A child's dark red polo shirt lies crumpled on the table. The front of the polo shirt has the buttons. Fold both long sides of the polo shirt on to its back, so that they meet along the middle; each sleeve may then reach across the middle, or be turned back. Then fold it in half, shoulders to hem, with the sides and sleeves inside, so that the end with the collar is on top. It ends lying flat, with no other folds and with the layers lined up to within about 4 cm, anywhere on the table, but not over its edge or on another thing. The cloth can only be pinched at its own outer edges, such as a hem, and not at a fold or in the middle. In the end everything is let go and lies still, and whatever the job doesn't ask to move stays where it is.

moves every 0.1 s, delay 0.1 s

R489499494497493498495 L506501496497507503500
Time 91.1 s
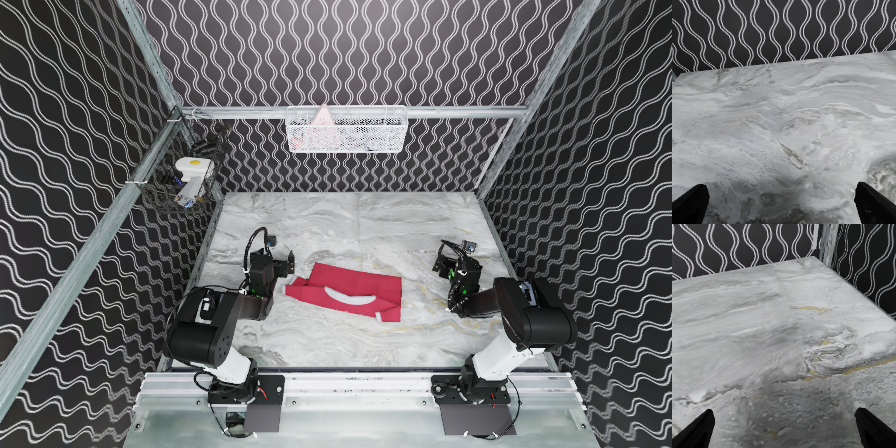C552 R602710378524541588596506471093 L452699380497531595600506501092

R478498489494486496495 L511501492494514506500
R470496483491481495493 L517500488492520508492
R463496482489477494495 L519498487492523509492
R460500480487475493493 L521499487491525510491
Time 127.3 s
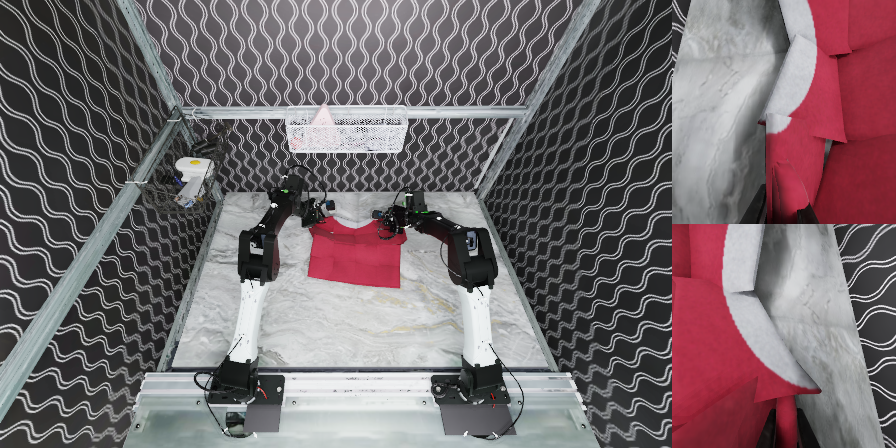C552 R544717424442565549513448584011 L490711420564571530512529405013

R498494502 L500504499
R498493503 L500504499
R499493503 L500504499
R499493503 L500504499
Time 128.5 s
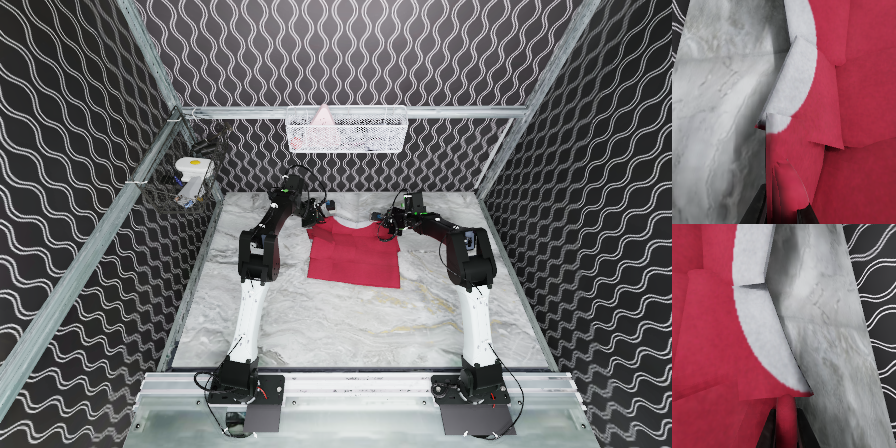C552 R544718424442565548512448585011 L490711421564571530512529405013

R501495501 L500503499
R500495501 L500503499
R500495501 L499503499
R500496500 L498504499499500501489
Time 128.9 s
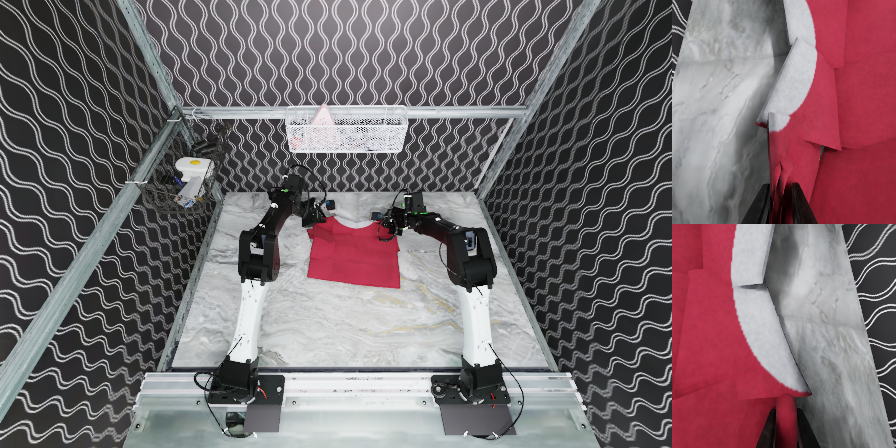C552 R544717424442565549512448584011 L490711421565570530511529405012

R500497500 L498504499499500501489
L498504499500500501489
L498504499
L498504499
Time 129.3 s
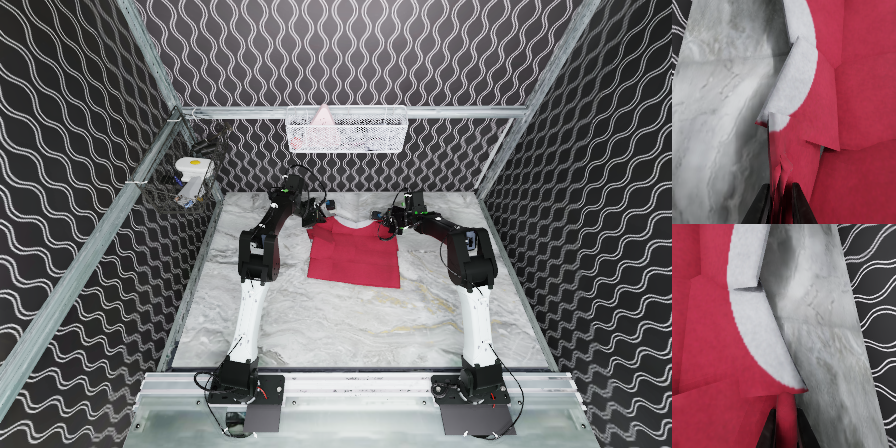C552 R544716424442565549512447584011 L490711421565570530511529405012

L498504498
L498504498
L498504498
L498504498
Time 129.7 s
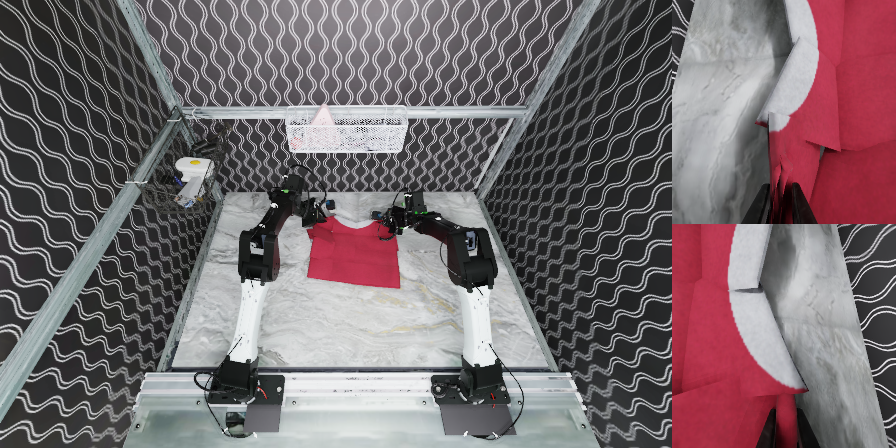C552 R544716424442565549512447584011 L490711421565570530511530405012

L498504497
R500483494502501500490 L498487492
R500464488505502500490 L497471487498500501490
R500446484508502501490 L497455483
R499434487511502501490 L497439481
R499433487512503501490 L499422482502500500490
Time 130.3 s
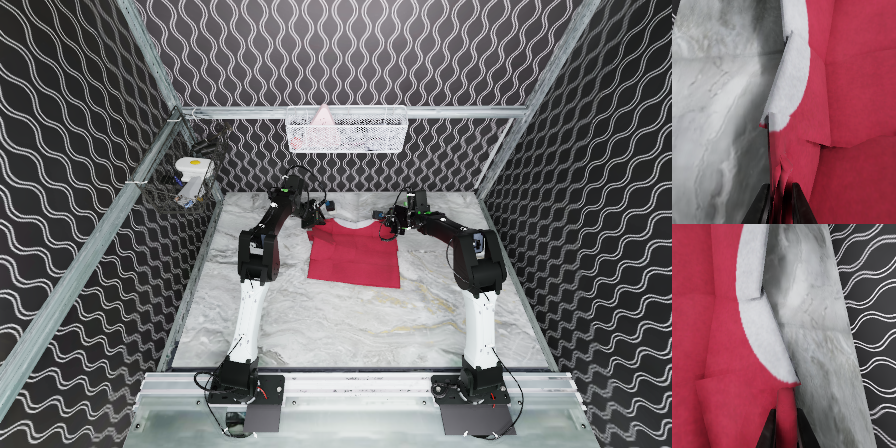C552 R544707419442563551513445582011 L489711417563573525511523403012

R501459493508503500490 L502422491507500499490
R501484498504503500490 L504424498511501497490
R502483497503503500490 L505417495512501496490
R503492497501503499490 L506425498511501496490
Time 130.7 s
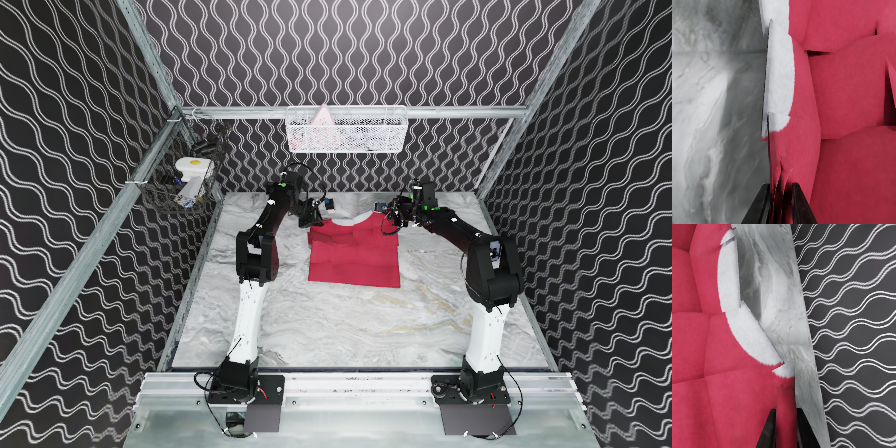C552 R543691416442557558514437576011 L488705412560577520511517402012

R502471488506503500490 L506412491514501495490
R501472492507503500490 L507419493514501495490
R501461485509504500490 L506412484514501495490
R500470495508503500490 L507423491514501495490
